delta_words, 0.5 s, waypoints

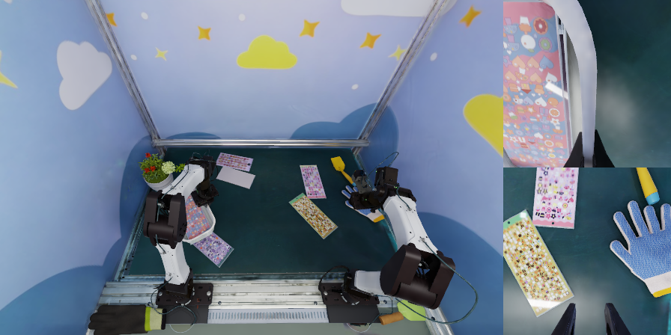R 430 739 430, -4 90 44, 100 0 9, 28. L -192 809 449, -5 99 -9, 85 9 52, 6. Camera 893, 1 77 64, 100 -1 0

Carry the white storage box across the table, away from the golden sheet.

R right 0 tipaway 0 close 1 L left 84 down 11 near 34 tipaway 1 cw 19 tipleft 1 close 6
